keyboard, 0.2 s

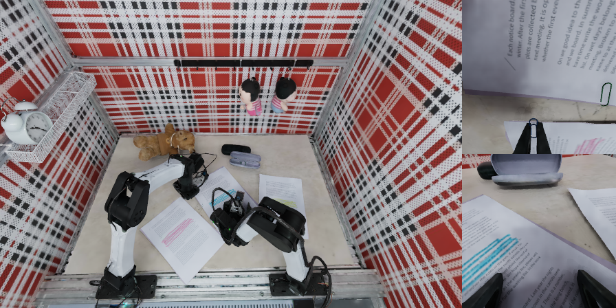R 50 886 430, 22 42 88, 97 1 -24, 79. L -186 870 454, -7 100 -3, 71 3 -70, 7. Camera 899, 1 78 63, 100 -1 0

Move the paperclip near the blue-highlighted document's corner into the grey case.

R> x1 L> d20 r23 w24 i8 q4 l1 x3
